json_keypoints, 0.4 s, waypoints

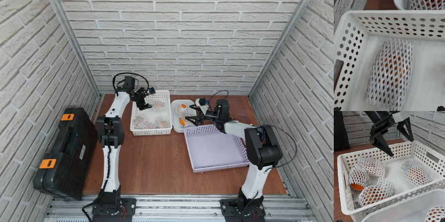R 447 -72 175, 34 92 -18, 94 -35 -1, 84. L 577 179 130, 41 -57 -71, -91 -29 -30, 88. Camera -130 58 897, 63 0 -78, 1 -100 0
{"right": {"points": [406.2, -182.9, 196.1, 398.5, -54.0, 175.6, 495.9, -90.3, 174.1]}, "left": {"points": [527.4, 247.1, 215.6, 527.6, 163.1, 114.3, 626.1, 194.0, 146.6]}}

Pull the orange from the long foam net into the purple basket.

{"right": {"points": [425.8, -162.5, 188.6, 399.3, -35.9, 171.0, 499.9, -56.9, 168.2]}, "left": {"points": [531.1, 263.5, 212.9, 527.1, 176.9, 113.5, 627.7, 205.1, 144.8]}}
